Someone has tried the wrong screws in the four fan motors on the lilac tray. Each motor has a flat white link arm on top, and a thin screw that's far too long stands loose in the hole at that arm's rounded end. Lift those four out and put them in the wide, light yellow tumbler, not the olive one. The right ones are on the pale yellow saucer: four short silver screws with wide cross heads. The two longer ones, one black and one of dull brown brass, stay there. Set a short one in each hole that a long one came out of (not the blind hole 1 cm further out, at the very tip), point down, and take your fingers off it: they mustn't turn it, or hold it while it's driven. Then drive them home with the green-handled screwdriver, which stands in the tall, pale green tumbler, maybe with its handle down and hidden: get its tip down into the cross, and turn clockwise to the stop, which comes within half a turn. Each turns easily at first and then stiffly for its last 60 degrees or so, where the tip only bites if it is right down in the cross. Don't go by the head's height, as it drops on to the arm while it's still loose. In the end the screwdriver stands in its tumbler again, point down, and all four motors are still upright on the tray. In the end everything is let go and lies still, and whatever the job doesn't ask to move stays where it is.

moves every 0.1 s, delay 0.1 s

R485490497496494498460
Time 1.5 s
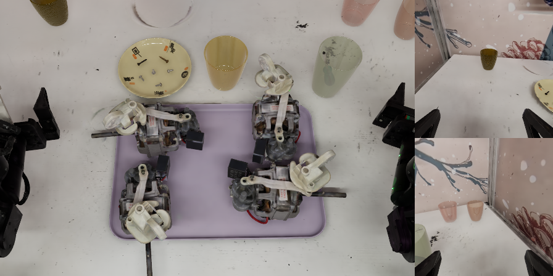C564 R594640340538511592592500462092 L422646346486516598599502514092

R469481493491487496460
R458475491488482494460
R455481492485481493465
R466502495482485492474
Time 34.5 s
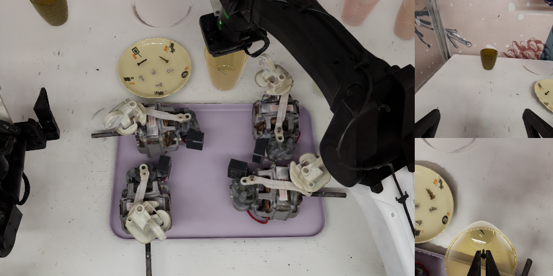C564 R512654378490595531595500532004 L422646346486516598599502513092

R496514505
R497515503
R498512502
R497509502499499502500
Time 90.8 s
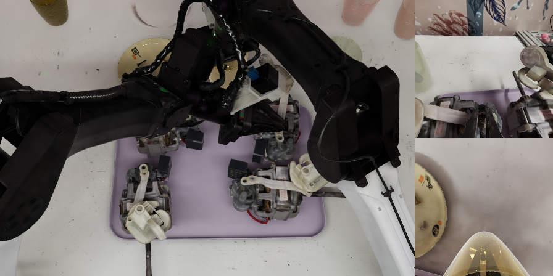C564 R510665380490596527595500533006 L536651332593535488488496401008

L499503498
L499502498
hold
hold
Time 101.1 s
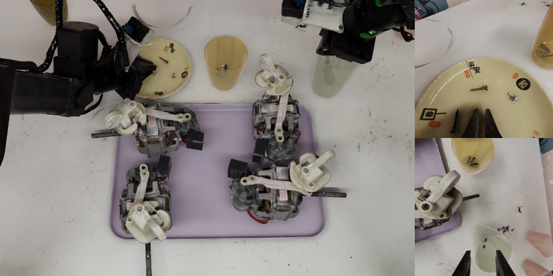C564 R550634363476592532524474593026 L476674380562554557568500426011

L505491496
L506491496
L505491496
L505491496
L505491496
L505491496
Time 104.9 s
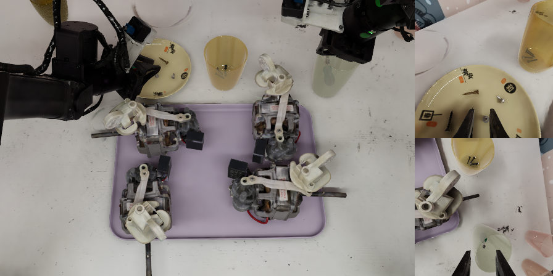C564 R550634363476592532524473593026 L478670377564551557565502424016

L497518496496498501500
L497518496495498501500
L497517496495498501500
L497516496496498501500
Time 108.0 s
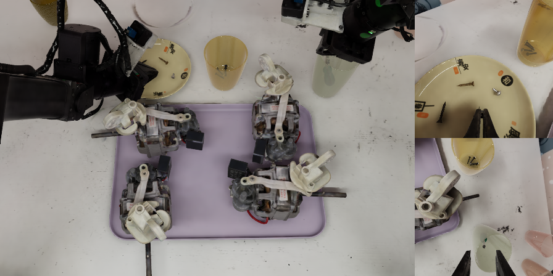C564 R550634363476592532524473593026 L478672375562556554567498426002

L499482501503501499500
L500481502504501499500
L499480502504501499500
L500480503505501499500
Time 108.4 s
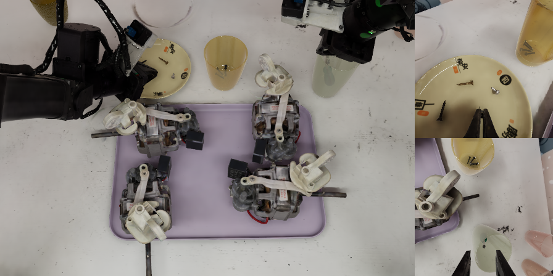C564 R550634363476592532524473593026 L478672374562557554567498426002

L501484502504501499500
L500492501
hold
hold
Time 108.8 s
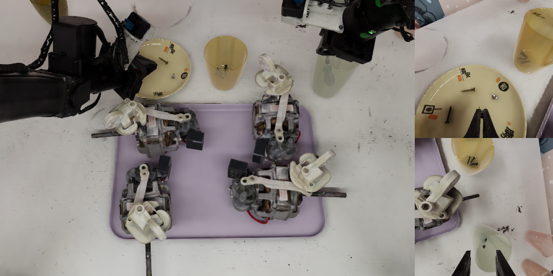C564 R550634363476592532524473593026 L478667375563555556566500425002

hold
hold
L499502500
L499502500
L499502501
L499502500
L499502500
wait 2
L500502500
L500502500
L500502499
L500502499
L500502499
L487499500495497506500
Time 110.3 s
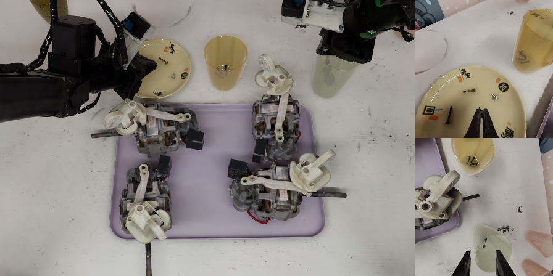C564 R550634363476592532524473593026 L478666375563554556566500425002

L474496501489495511500
L464494499485493516500
L458488497483492520500
L458490488481493522500
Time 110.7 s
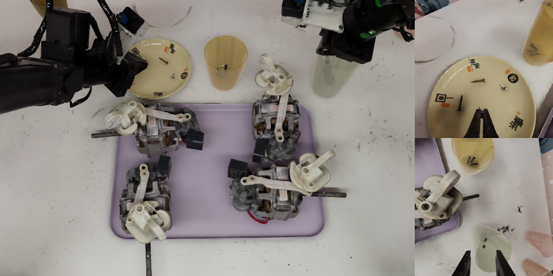C564 R550634363476592532524473593026 L472667377556564553569499428002

L460496481478494523500
L460503474476495524500
L460506469475496524500
L460508467475497525500
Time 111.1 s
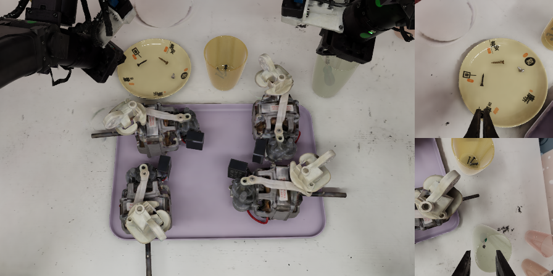C564 R550634363476592532524473593026 L462663376540580545573502431002

L460510465474498525500
L460514463473499525500
L459518460471500525500
L459518458470501525500
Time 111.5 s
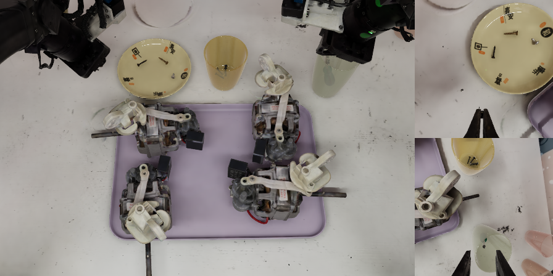C564 R550634363476592532524473593026 L452662372522593531573506432002

L459515457470502525500
L461512456470503525500
L462509454470504524500
L464509455471505523500
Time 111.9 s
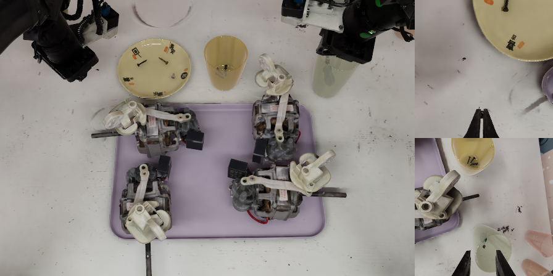C564 R550634363476592532524473593026 L443665366502599511571506430002

L466509455472506522500
L469511456473506521500
L473511459476506519500
L479507466480505515500
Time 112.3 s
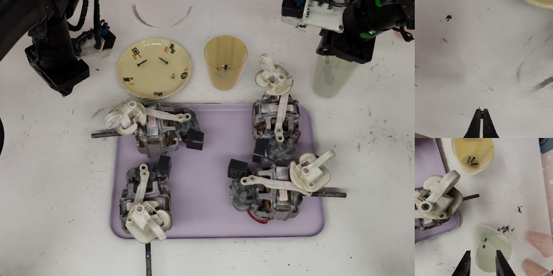C564 R550634363476592532524473593026 L436669358486599492567504426002

L485507472484504512500
L489508475486504509500
L491509477487504508500
L493509477487503507500
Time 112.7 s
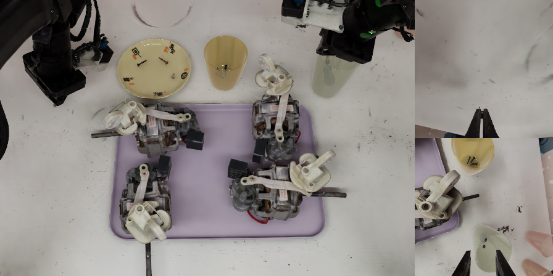C564 R550634363476592532524473593026 L432672355478596485565503424002

L494511477488503506500
L494511478488502506500
L495512478489502505500
L495512481490502505500
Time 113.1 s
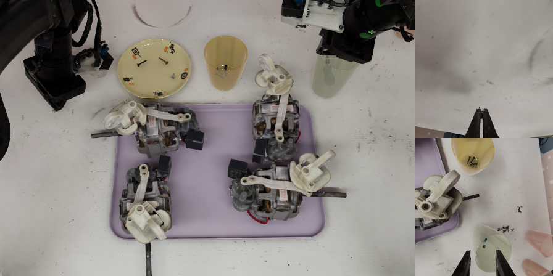C564 R550634363476592532524473593026 L431674353477596482565502424002

L496510481490502505500
L496506483491502505500
L496504484491502505500
L495504484491502504500
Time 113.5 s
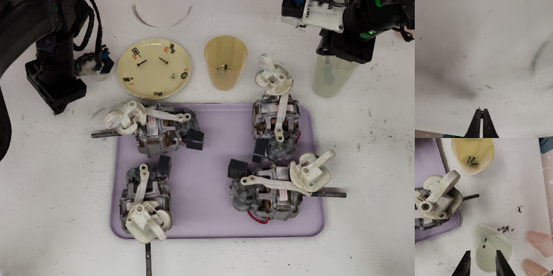C564 R550634363476592532524473593026 L431676352476595481565501424002

L495504484491502504500
L496503484491502504500
L496502484492501504500
L497500486493501503500
L499499490495501502500
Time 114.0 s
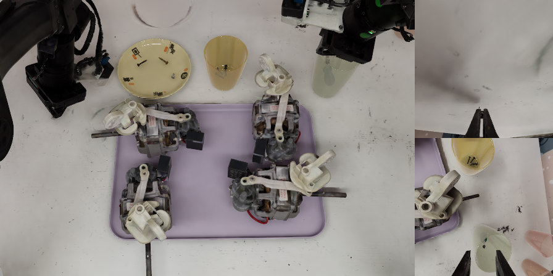C564 R550634363476592532524473593026 L430677350474594478564499423002

L500499494497500501500
L501500497
hold
hold
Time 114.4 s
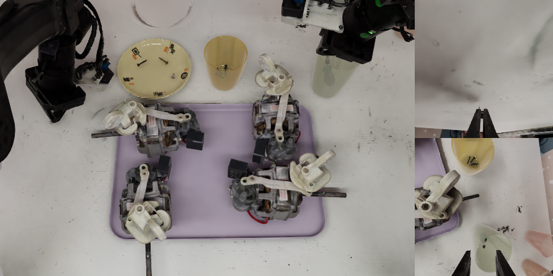C564 R550634363476592532524473593026 L430677348472592474563497423002

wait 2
L500501502
L500503502
L501505502
L500506502
L501507502
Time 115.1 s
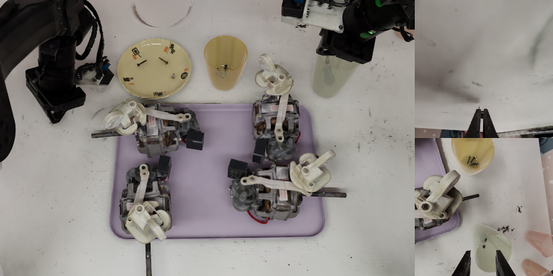C564 R550634363476592532524473593026 L430677348472592473563497423002

L501508502
L500508502
L501509502
L501509503
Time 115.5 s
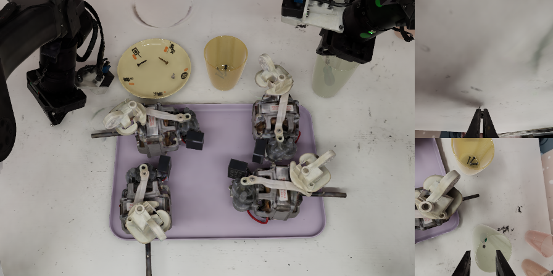C564 R550634363476592532524473593026 L430678348472592473563497423002

L501509503
L500500500500500500500
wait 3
L500500500500500500517
L500500500500500500517
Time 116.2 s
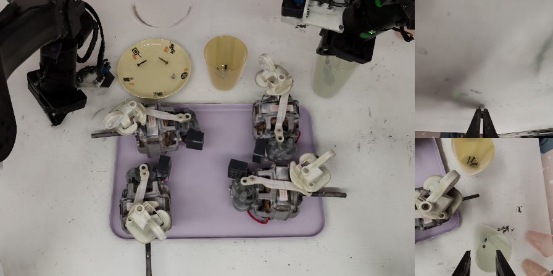C564 R550634363476592532524473593026 L430679348472592473563497423005

L500500500500500500511
hold
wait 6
L500497500504500496500
L500494500508500492500
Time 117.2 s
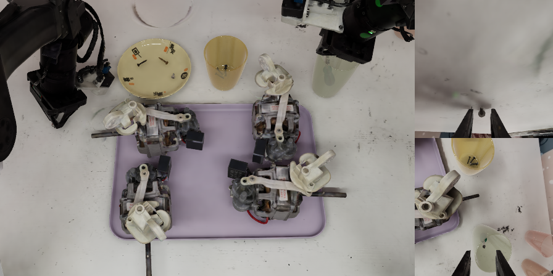C564 R550634363476592532524473593026 L430679347472592473563497423018

L502491504514500486500
L506489511519500480500
L505487517524500477500
L505485521526500476500
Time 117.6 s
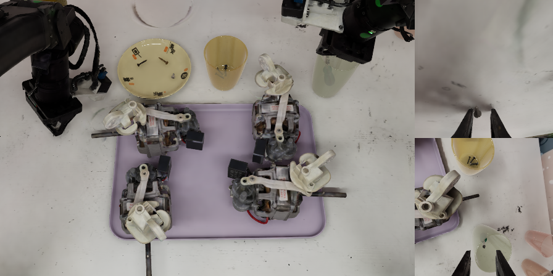C564 R550634363476592532524473593026 L430679344481596478563495423018

L507483523528501475500
L509483526529502474500
L508484524529502474500
L508484524529503475500
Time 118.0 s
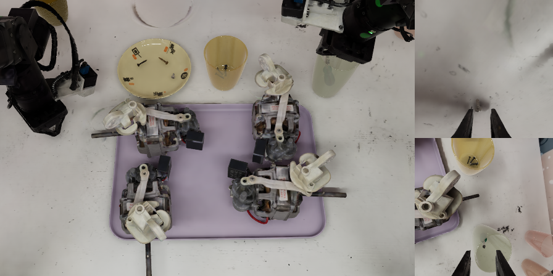C564 R550634363476592532524473593026 L430678344502600495564495423018

L507483523529503475500
L507481524530503476500
L507480524530503476500
L507479524530503476500
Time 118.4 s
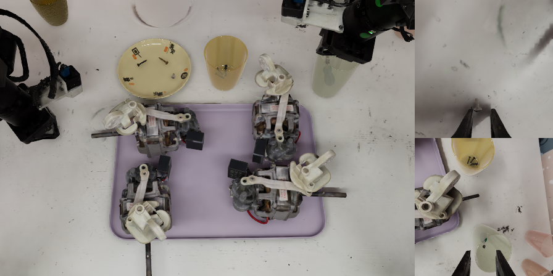C564 R550634363476592532524473593026 L430678343523597511564494424018

L506478524531503476500
L505478522531503476500
L505478520531503477500
L504478519531504477500
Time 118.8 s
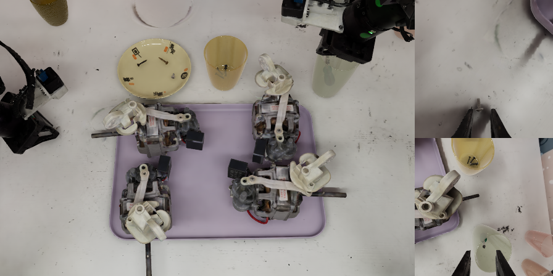C564 R550634363476592532524473593026 L430677344543586529565493424018

L503478518531504478500
L502478516531504479500
L502480515528503482500
L502483513524503485500
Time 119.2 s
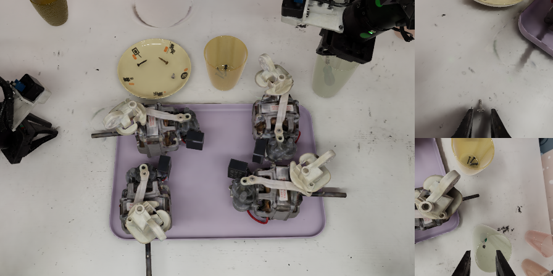C564 R550634363476592532524473593026 L430677344558569544565494424018

L501485511520503487500
L500486508517502488500
L499487507514501491500
L499487506512501494500
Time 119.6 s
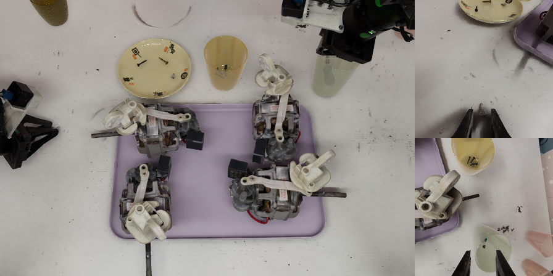C564 R550634363476592532524473593026 L430676345565556551564495424018

L499487507510501497500
L499487506508501497500
L499487506508501497500
L499488505508502497500
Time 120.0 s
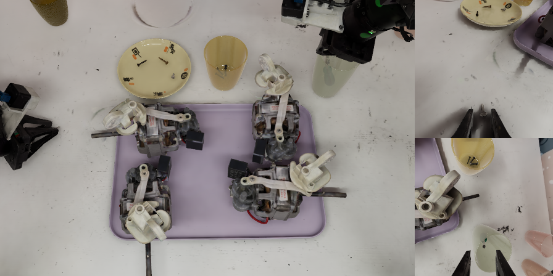C564 R550634363476592532524473593026 L430676345566553553565496424018

L499489504507501498500
L500492503505501499500
L501495502503501500500
L500496502
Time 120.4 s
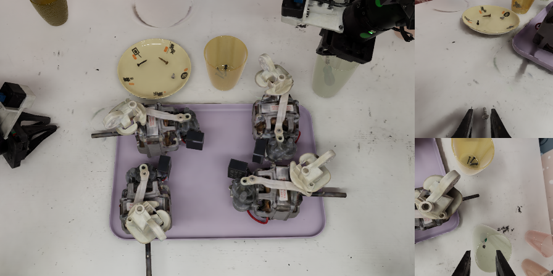C564 R550634363476592532524473593026 L429674346568549555564499423018

L500497501
L500498501
L499498501
L499498501
L499498501
L499498501
L499498501
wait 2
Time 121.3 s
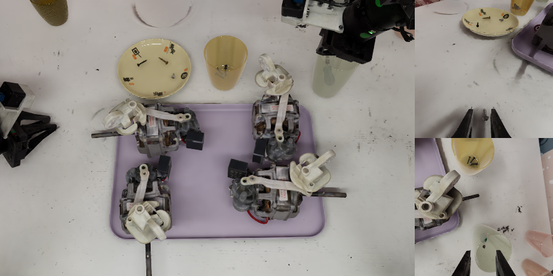C564 R550634363476592532524473593026 L430673346568548555564499423018

hold
hold
hold
hold
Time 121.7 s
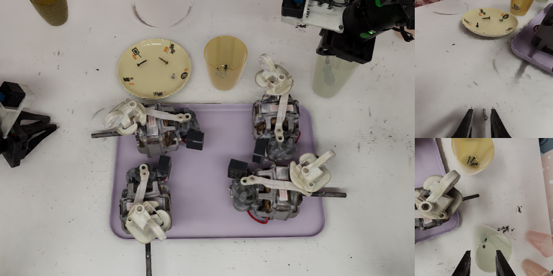C564 R550634363476592532524473593026 L430673346568548555564499423018

L500501500500496501500
L502503498500493500500
L502504497500491500500
L502506498500490500500
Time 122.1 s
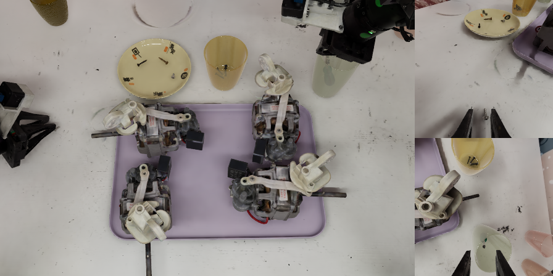C564 R550634363476592532524473593026 L429673345566548558566500425018

L500506502500493501500
L501506503501496501500
L501506502
L502509499
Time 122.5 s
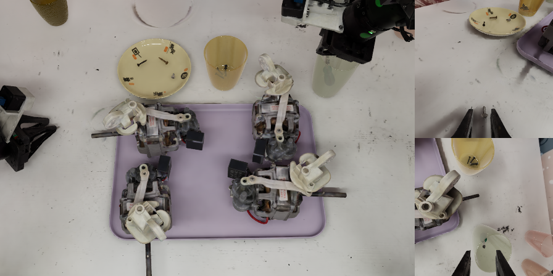C564 R550634363476592532524473593026 L429673346563548562570501429018

L503510497
L503511496497498499500
L503512496496498499500
L503512495496499499500
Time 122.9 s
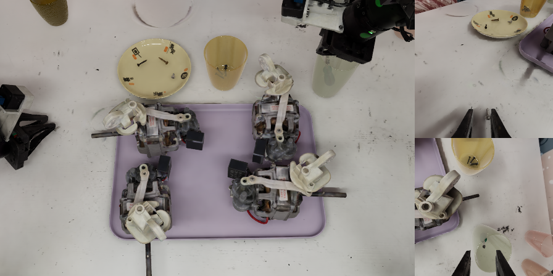C564 R550634363476592532524473593026 L429673346562547563570503429018

L504512495496499499500
L503511496497499499500
L503508497
L501503499
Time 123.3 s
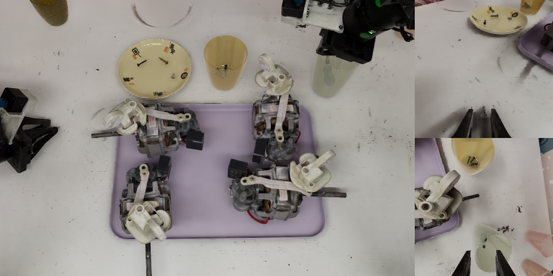C564 R550634363476592532524473593026 L430675345562548562571500429018

hold
hold
hold
hold
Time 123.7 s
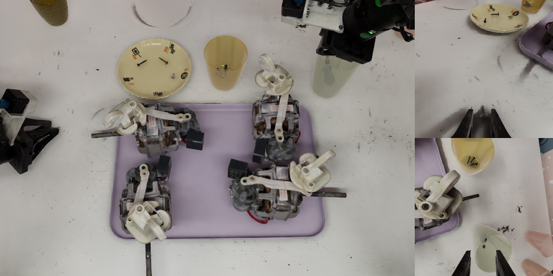C564 R550634363476592532524473593026 L430676345561548562571500430018

hold
L500500500500500500495
L500500500500500500495
L500500500500500500494
L500500500500500500495
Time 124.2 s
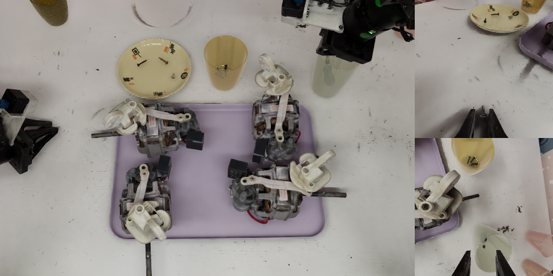C564 R550634363476592532524473593026 L430676345561548562571500430013

L500500500500500500495
L500500500500500500495
L500500500500500500495
L500500500500500500495
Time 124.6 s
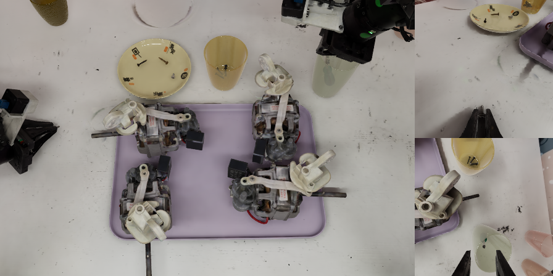C564 R550634363476592532524473593026 L430676345561548562571500430007

L500500500500500500495
L500500500500500500507
hold
hold
hold
